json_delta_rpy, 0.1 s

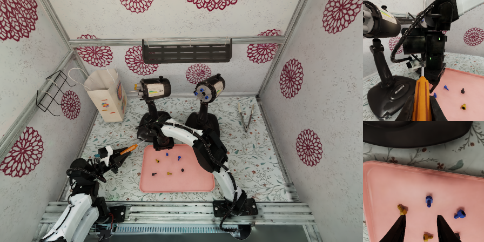R 295 22 73, 7 7 -99, 10 -99 -7, 40. L 218 176 200, 57 -82 2, -82 -56 -11, 19. Camera -159 -76 894, 61 0 -79, -5 -100 -3

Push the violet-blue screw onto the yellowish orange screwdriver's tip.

{"right": {"position": {"x": 0.9, "y": 0.7, "z": 0.9}, "rotation": {"roll": 0.3, "pitch": -0.1, "yaw": -0.1}, "grip": 0.43}, "left": {"position": {"x": -5.4, "y": -9.8, "z": 9.9}, "rotation": {"roll": 0.5, "pitch": -4.0, "yaw": -4.4}, "grip": 0.00}}
